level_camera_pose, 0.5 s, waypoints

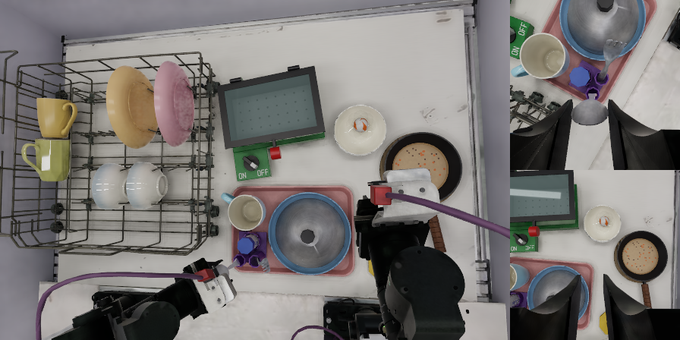R 77 518 -4, -8 58 81, 100 1 10, 23. L -189 647 -146, 63 69 35, 49 -1 -87, 35. Camera 876, -19 98 8, 98 19 0
R519629249492558581600501510023 L453662214563569535549499413035

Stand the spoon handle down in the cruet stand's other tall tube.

L453665214563569535549499413000
